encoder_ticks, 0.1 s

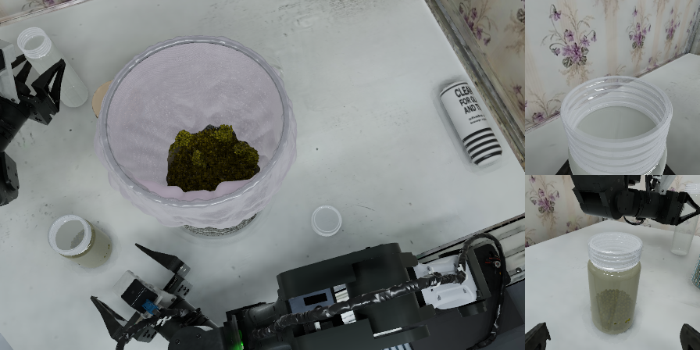R joints 83 129 54 67 50 5, 183 164 90, 84 54 -8, 54 -84 2, 91. L joints -1 130 69 53 42 3, 554 185 120, 73 -68 -10, -68 -73 4, 51. Camera 13 9 835, 31 -12 -94, -35 -94 0
2993,3511,2663,2807,2622,2108,91,2039,3523,2827,2650,2530,2082,51

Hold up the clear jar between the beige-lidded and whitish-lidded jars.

2991,3513,2663,2824,2613,2101,92,2046,3532,2814,2687,2519,2088,78
